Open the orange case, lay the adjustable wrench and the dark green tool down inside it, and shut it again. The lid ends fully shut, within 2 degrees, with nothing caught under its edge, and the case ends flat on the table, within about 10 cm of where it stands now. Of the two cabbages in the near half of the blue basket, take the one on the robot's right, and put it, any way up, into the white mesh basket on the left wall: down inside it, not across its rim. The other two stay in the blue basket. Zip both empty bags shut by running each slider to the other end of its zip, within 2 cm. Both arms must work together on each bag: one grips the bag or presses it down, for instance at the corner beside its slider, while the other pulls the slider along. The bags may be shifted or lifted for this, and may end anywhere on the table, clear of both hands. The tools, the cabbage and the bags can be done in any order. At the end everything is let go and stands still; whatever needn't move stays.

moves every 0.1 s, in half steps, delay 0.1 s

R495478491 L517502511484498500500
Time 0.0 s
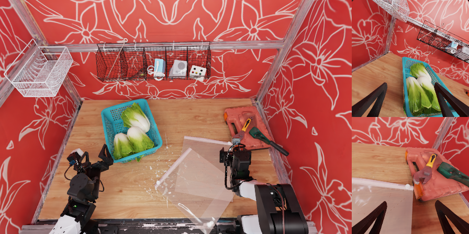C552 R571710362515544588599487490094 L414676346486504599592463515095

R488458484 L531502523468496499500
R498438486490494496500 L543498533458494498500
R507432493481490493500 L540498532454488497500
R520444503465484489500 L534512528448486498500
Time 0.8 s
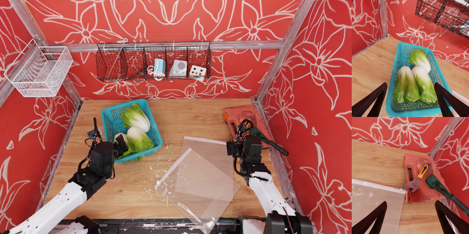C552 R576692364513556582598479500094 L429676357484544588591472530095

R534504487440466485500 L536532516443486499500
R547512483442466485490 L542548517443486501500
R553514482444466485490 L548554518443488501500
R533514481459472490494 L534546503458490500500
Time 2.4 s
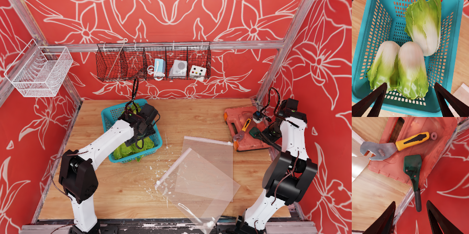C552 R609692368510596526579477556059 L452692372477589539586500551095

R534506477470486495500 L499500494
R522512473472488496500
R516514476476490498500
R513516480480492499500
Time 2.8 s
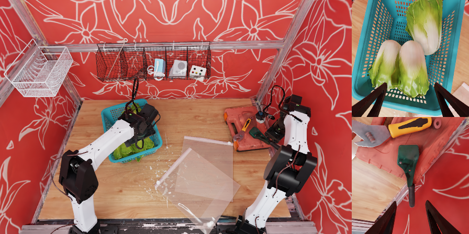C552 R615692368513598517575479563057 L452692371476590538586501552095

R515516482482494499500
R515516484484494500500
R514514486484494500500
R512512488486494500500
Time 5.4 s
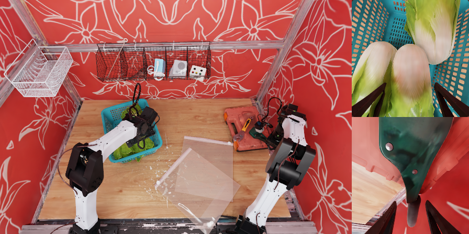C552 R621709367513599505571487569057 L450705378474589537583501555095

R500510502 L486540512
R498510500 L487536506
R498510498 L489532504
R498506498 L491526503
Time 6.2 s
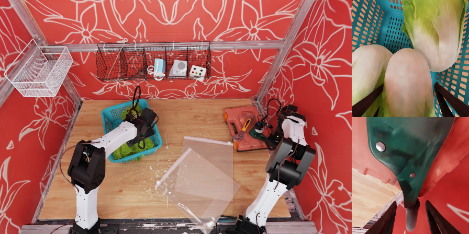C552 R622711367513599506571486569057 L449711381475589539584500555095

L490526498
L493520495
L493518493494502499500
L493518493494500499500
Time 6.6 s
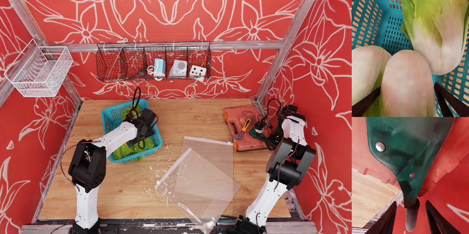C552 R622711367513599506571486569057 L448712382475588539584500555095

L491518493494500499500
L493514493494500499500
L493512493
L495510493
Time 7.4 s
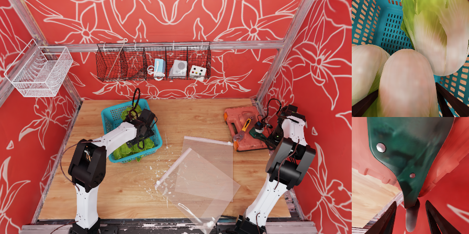C552 R622711367513599507571486569057 L448714382476589538584499555095

L497502495
L497502495
L497502495
L496500497
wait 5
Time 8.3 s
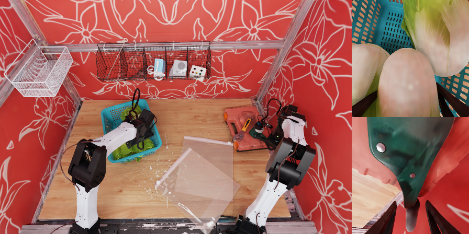C552 R622711367513599507571486569057 L447715382475590537584500555095

hold
R500500500500500500460 L502498500500500500460
R500500500500500500460 L502498500500500500460
R500500500500500500463 L505496507504502499460
R498500498498500500478 L507494509504502499460
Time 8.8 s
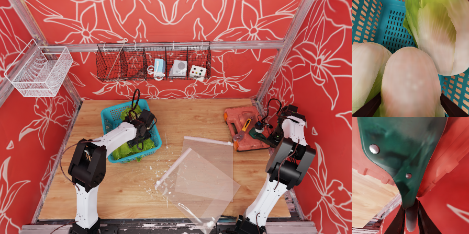C552 R622711367513599507571486568023 L446715381474590535584502555073

R498500500498500500479 L507496507504502499460
R498500500498500500479 L505496507504500499460
R494466499 L510466504
R488432498 L512434500
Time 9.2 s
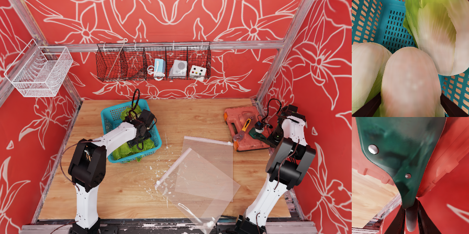C552 R622711367513599507572486568023 L446715381474590535584502555073

R478406497500508498490 L514404498
R475392502505516495490 L515384496
R464418496507528495490 L510378489506502499490
R457438489507538495490 L503376478508502501490
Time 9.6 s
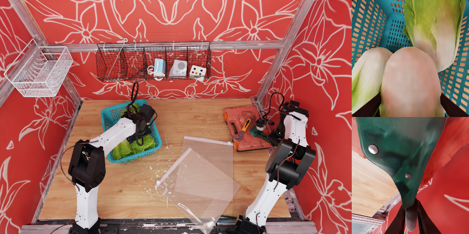C552 R619703365512599502574490567023 L448705382474590535584502555073

R467452489509538495490 L497392477508502501490
R472462488509540493490 L486384476514504502490
R475468490509540493490 L477374476520506503490
R473468492509542491490 L471366475525508506490
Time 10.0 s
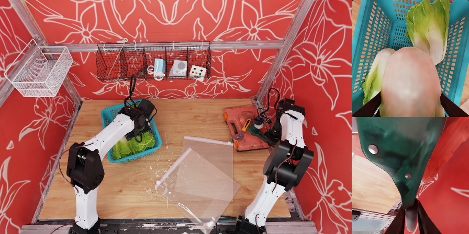C552 R613700362511599498584491554023 L447696379474590535584504553073

R473468490511540492490 L461364476529512507490
R476468486514540490490 L455370475531514509490
R478470483514542490490 L450380472529514511490
R489468494514532490490 L462406484525510508490
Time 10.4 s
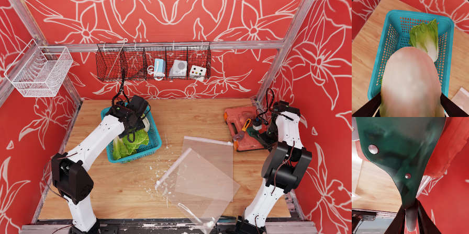C552 R608700358511599494592492539023 L443680375474586544588501548073

R495478483516532490490 L461406490527510508490
R497488465514532490490 L459404488529512509490
R498494445514534490490 L454394483531514509490
R505484466516526488490 L463400488529510507490
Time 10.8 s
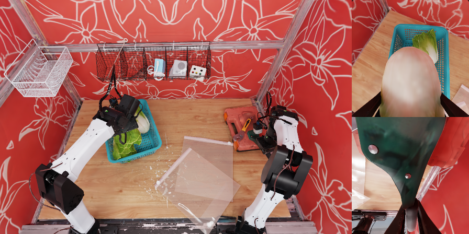C552 R604702351511599491596492526023 L438672372474582551590502543073

R517486470518524487490 L463394490532510505490
R524494463518524487490 L463396488531512507490
R525504445516526488490 L456390485533514507490
R524496461514520488490 L464402486531510507490
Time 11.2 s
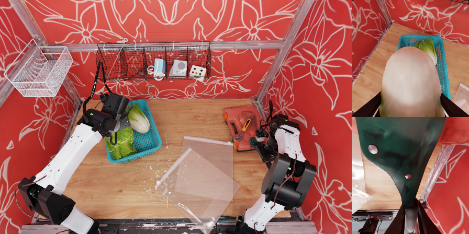C552 R604704340510599491598491516023 L432661369474576559592502538073

R524502477516518488490 L464398486534510505490
R523510485516516486490 L461398490533512507490
R522524475514516488490 L453392489535512507490
R521514483514514490490 L465404491532512505490
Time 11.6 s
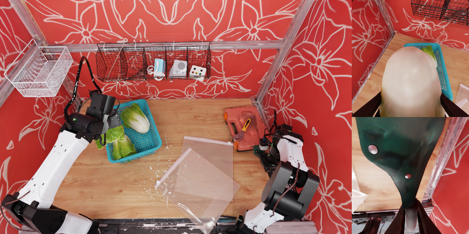C552 R604708331510599490599491508023 L425651367474570567594503534073

R524514504516510488490 L469400493534514503490
R523518520516506486490 L466400497534516503490
R521530523516504486490 L458390500538516504490
R519520521514504488490 L470400497536514502490
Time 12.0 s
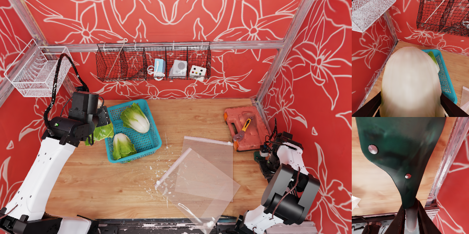C552 R604714327510599490599490504023 L418642366474563573595504531073

R521522523514504488490 L472392500538514502490
R522524526514504490490 L469388505540516500490
R523534524512504490490 L456378509544514501490
R521526521509504491490 L471382506544514501490
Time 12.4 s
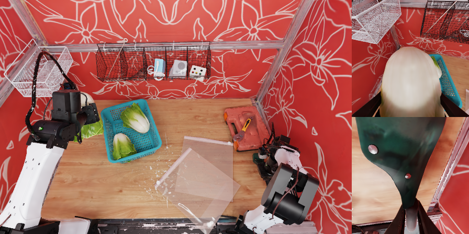C552 R604719327511599492599489504023 L410636366475558577596504528073

R519526523507504491490 L475372506548516503490
R519524523509504491490 L470366508550516504490
R519526521509504491490 L456356509554516504490
R517520519507504493490 L469370505550514504490
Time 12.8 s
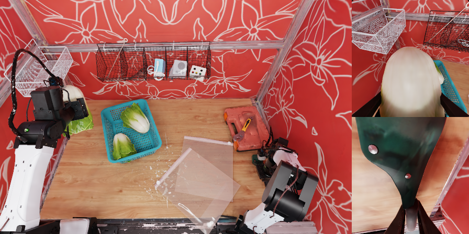C552 R605723327512599492599489504023 L401629368476551583596502527073

R517510521507504493490 L476368509550516506490
R517504519507504493490 L476368510549518508490
R516502517505504493490 L464356513553518508490
R514502514505504495490 L472374510547514509490
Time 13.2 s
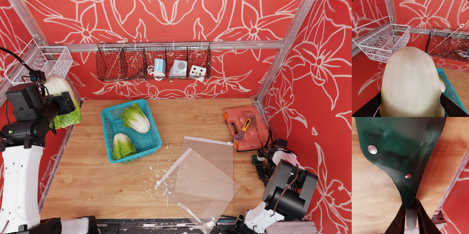C552 R605725328512599493599488503023 L392620370477540589597499525073

R514502514505504495490 L478378513545516511490
R512502512505504495490 L477376515547518511490
R511500508503502494490 L465364515551518512490
R509498505 L477374507547514513490
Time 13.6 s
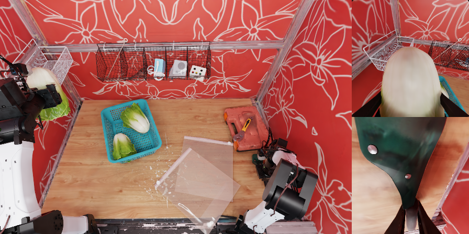C552 R606726329513599495599487502023 L384612373478531593597497524073

R506498503500500498519 L483372505546518515490
R504498503500500498519 L481366505548518516490
R502498502500500500517 L467358507552518518490
L480376501544514517490
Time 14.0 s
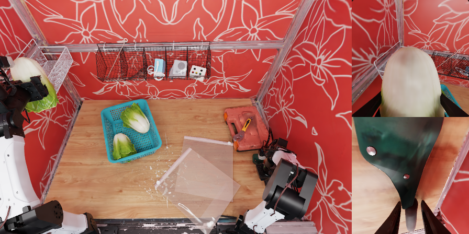C552 R607726329515599495599485502040 L375604376480520596598495522073

L488384514544516517490
L488386524544518517490
R496500497 L479384533548518518490
R493470495 L477402541544514515490
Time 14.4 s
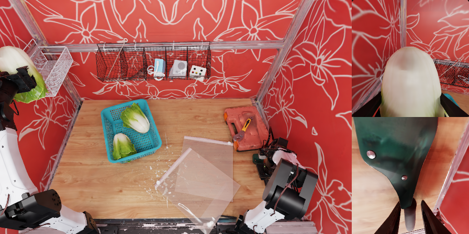C552 R607725330516599496599485502040 L367597381482509598598496518073

R490442496 L489418547541514512490
R488418496 L501422549538516514490
R484402502504502501500 L505424549538514514490
R480398501504504501500 L508424550538514514490
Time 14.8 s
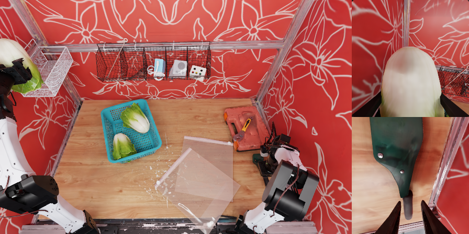C552 R608718331515599496599485501040 L359597392484502599599495516073

R473406502502506502500 L512426550536514514490
R469420519507512505500 L514428555536514514490
R466432535511518506500 L511432558536514514490
R467444541516520504500 L512436550534514513490
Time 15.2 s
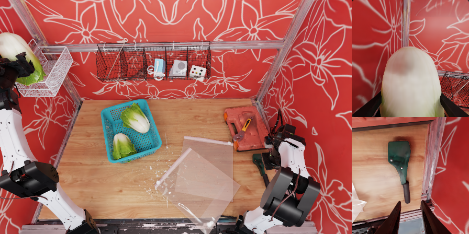C552 R607703335517599499598483496040 L355598405487495599599495513073

R467452556519524505500 L521436523529512511490
R468460564521528507500 L529432496525510510490
R473472559519526507500 L536422479525510510490
R474476567521528507500 L538416474524510512490
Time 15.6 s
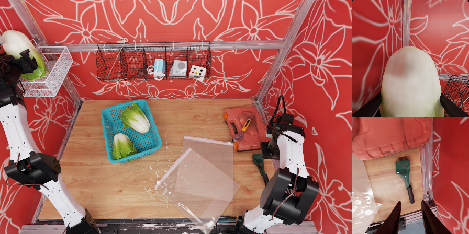C552 R604695344518598508597484483040 L352601413488492599599495511073

R473476571523530508500 L538418476524508512490
R475476571521526507500 L536420475524508512490
R472482579523526506500 L532428477523508510490
R469492584523526506500 L526440478517506509490
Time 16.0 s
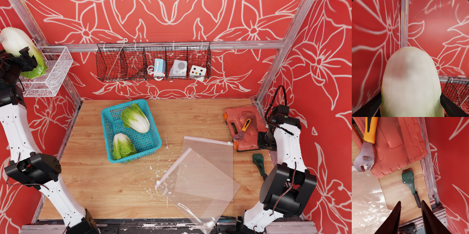C552 R601691353518597514594487469040 L354597412491488599600496509073

R466498590524524504500 L516452478513502506490
R463506595524524504508 L511462479509500505490
R463512595524522502508 L506478487
R466514590524522502500 L503494494
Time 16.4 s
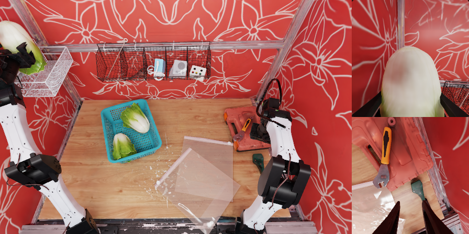C552 R596691365517596521591492459046 L356590410493481598600499506073

R477510569520516499500 L498506502
R484506562518516499505 L495512505
R487502557517512497505 L495512505
R487504557515510496500 L495512505
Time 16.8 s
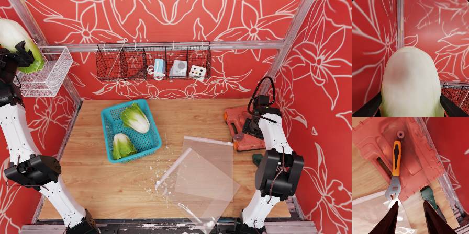C552 R592695374518595525587496451051 L357589409494479598600500506073

R484506550513508496500 L495512505
R487506543510508498500 L495512505
R490502539510506498500 L497512506
R493500535510504498500 L497510504
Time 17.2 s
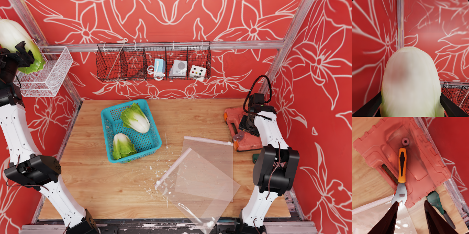C552 R590696379519594527585498448052 L357589409494480598600499506073

R491500535511504496500 L497508504
R489500533511504496500 L497508504
R489502533509504495500 L497508504
R494500527509502497500 L497506504
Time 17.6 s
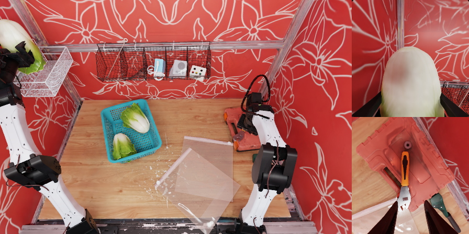C552 R589697382520594529584499446052 L357590409494480598600499506073

R496498524507500497500 L497506504
R497496520507500497500 L497506504
R497496518507500497500 L497506504
R498498516507500497500 L497506504
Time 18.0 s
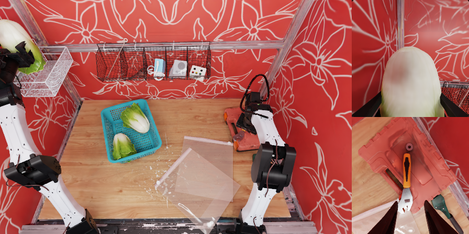C552 R589697383520593529584499445052 L357590409493481598600499506073

R496498516505500497500 L497506504
R496500514 L499506504
R496500510 L497504504
R499500504 L500502502
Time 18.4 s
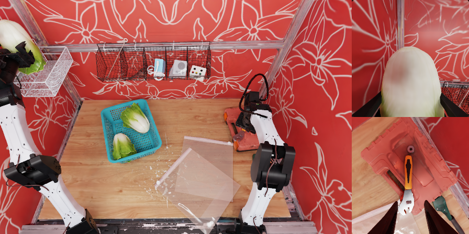C552 R588697385521593531584499445052 L357590410493481598600499506073

hold
hold
hold
hold
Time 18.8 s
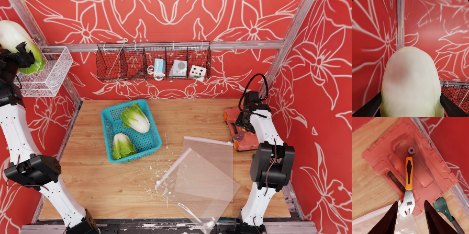C552 R588697385522592531583499445052 L357590410493481598600499506073

R501522508 L500516512496500499490
R503544517 L501534522492500499490
R507560523 L499550532490500498490
R509572520 L494566540486500498490
R510570514 L492570541484498500490
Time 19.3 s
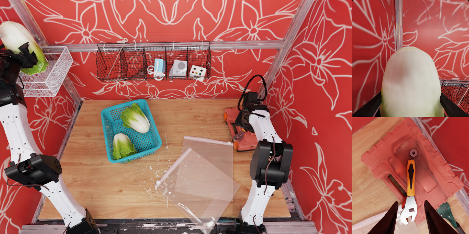C552 R589701389522592533583500445052 L358593412495484599600498505073

R512564512 L490562537486496500490
R511544508 L491548529490496500490
R506530503 L490550525488498500490
R505518497 L488552524488498500490
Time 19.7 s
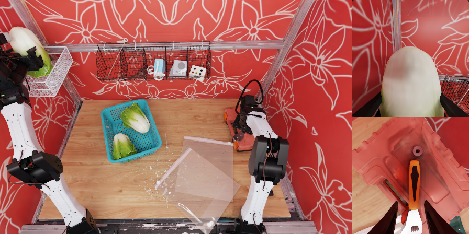C552 R589709391522592533583499445052 L358600416495489599600498505073

R505516493 L489548521488498498490
R504518490 L489550521488498498490
R504518488 L491548519486498498490
R504516488 L491548519488498498490
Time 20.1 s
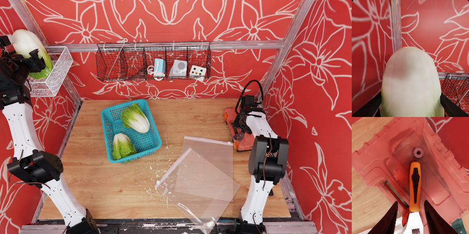C552 R589709392522592533583500445052 L358603417495492600600499505073

R503512492 L493538517490498498490
R503506496 L494536515490498500490
L494534513490498500490
L494536513490498500490
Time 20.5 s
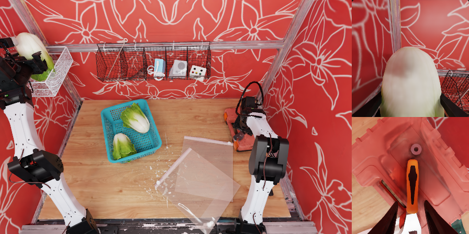C552 R590710391522592532583499445052 L358607418494496600600498505073

L494532513492498499490
L494528511494498499490
L492526511494498499490
L492524511
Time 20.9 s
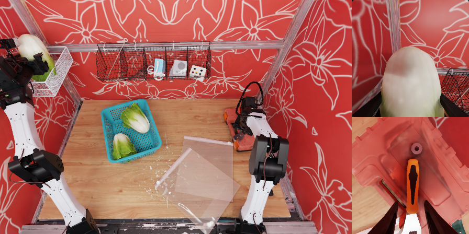C552 R590711391522592532584499445052 L358609419494498600600498506073

L493518509
L493516509
L493516507
L495512507
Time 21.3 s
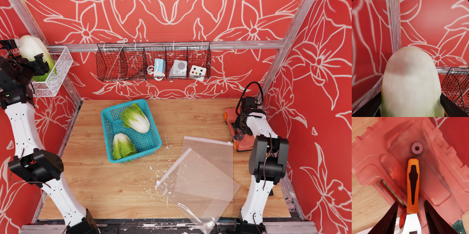C552 R590711391522592532584499445052 L357610419494499600600498506073

L497506504
hold
hold
L502494498
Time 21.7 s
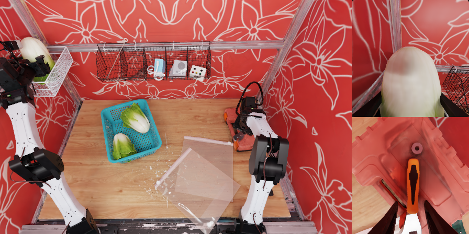C552 R590711391522592532584499445052 L357612420493501600600498507073

L502492498
L502492498
L502492498
L500494498
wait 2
